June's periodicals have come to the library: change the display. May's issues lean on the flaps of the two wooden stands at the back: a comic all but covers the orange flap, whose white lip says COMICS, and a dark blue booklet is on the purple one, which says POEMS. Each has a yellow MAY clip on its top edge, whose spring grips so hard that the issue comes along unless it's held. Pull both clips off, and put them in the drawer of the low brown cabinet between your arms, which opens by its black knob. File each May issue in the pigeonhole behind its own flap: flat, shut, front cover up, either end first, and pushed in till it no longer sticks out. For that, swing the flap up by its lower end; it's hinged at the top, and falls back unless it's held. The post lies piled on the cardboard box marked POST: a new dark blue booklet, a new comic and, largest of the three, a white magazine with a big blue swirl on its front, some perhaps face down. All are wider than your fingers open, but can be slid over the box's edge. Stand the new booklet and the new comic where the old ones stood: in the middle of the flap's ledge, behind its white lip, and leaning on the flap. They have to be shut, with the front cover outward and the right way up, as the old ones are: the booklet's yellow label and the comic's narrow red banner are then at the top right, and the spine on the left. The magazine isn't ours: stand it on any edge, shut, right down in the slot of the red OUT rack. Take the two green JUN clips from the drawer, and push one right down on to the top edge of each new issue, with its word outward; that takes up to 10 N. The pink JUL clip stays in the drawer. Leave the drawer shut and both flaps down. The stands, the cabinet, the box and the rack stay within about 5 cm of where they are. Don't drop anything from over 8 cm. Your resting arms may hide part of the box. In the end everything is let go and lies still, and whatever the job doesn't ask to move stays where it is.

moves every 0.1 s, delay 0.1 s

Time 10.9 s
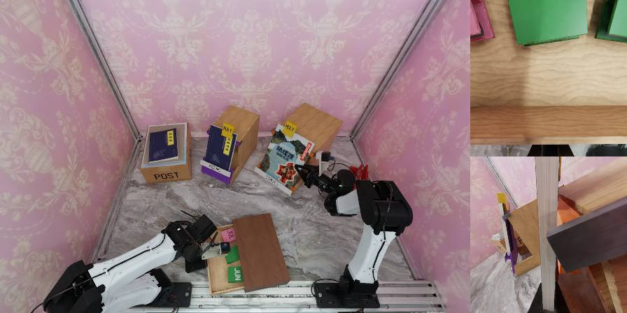C551 R562683391426504567563539567006 L467715302510599506518504402012

R499504499 L477509488496500509490
R499504500 L481508490496500507514
R499504500 L485508492497500506507
R499504499 L487507493497500505505
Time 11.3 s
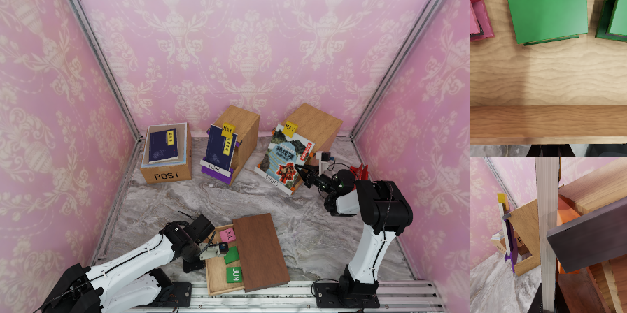C551 R562683391426504567563539567006 L465715301507600504518503402021

R499504499 L494505497500500502520
R499504500 L498504500501501500522
R499504500 L501503501501501499512
R499504499 L503502503502500498500
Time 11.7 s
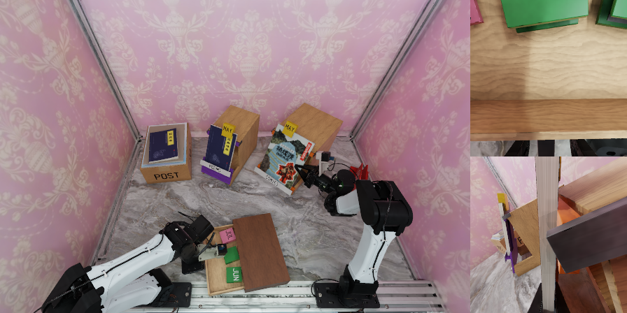C551 R562683391426504567563539567006 L464715301507600504518503402040

R499504499 L504502502502500497500
R499504500 L502502502
R499504500 L501502501
R499504499 L500502500
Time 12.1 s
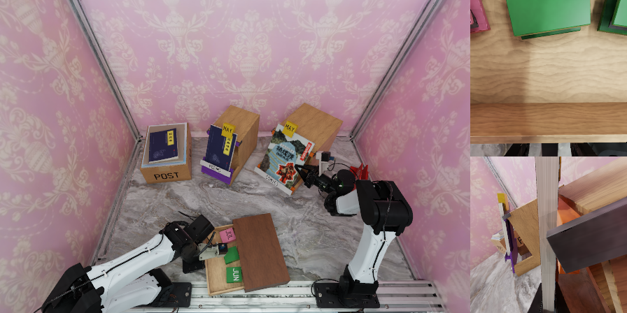C551 R562683391426504567563539567006 L465715302508600505518504402040

R499504499 L500502499
R499504499 L500502499
R499504499 L500503499
R499504499 L500502499
R499504500 L499502500
R499504500 L499503499
R499504500 L499503499
R499504500 L500502499
R499504500 L499503499
R499504500 L499503499
R499504500 L499503499
R499504500 L499503499
R499504499 L499503499
R499504499 L499502499
R499504500 L500502499
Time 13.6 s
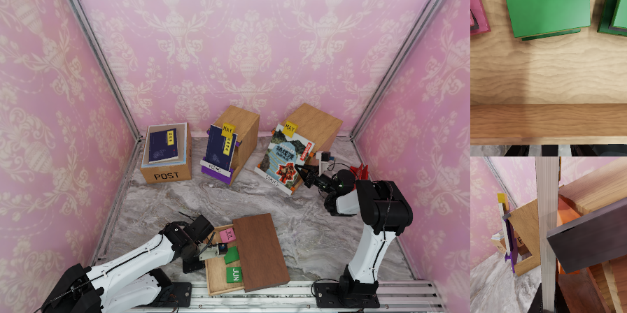C551 R562683391426504567563539567007 L465715302509599506518504402040

R499504500 L499502499
R499504500 L499502499
R499504499 L499502499
R499504500 L499502499
R499504500 L499502499
R499504499
R499504499
R499504499 L497484499
R499504500 L494466499
R499504500 L501449508502499497500
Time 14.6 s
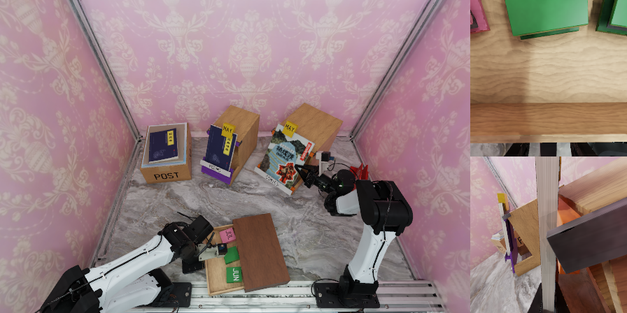C551 R562683391426504567563539567007 L465713302509599506518504402040

R499504499 L508443515503498494500
R499504500 L514456519503496493509
R499504499 L517469521503496493509
R499504499 L521478523503495492505
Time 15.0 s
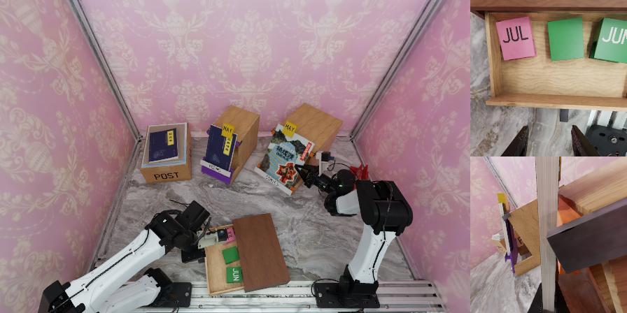C551 R562683391426504567563539567007 L470697309518597514522510403049

R499504500 L518483521503495493500
R499504500 L523481527505494490505
R499504500 L527478532507493488505
R499504499 L532476538508492486500
